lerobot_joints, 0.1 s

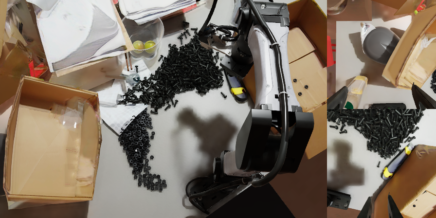R joints -38 84 76 -78 -4 -60, 213 -380 168, 10 1 -99, 39 -92 3, 21. L joints 13 77 97 -86 7 12, 269 274 304, 43 -2 -90, -1 -100 2, 92. Camera -14 -18 932, 29 -19 -94, -55 -84 0
{"right_j1.pos": -37.7, "right_j2.pos": 84.5, "right_j3.pos": 75.7, "right_j4.pos": -77.6, "right_j5.pos": -3.5, "right_j6.pos": -60.2, "right_grip.pos": 22, "left_j1.pos": 13.0, "left_j2.pos": 77.4, "left_j3.pos": 97.4, "left_j4.pos": -85.7, "left_j5.pos": 7.2, "left_j6.pos": 12.4, "left_grip.pos": 100}

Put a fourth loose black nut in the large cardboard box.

{"right_j1.pos": -28.6, "right_j2.pos": 80.2, "right_j3.pos": 71.2, "right_j4.pos": -77.7, "right_j5.pos": -3.3, "right_j6.pos": -55.3, "right_grip.pos": 22, "left_j1.pos": 13.0, "left_j2.pos": 77.4, "left_j3.pos": 97.4, "left_j4.pos": -85.7, "left_j5.pos": 7.2, "left_j6.pos": 12.4, "left_grip.pos": 100}
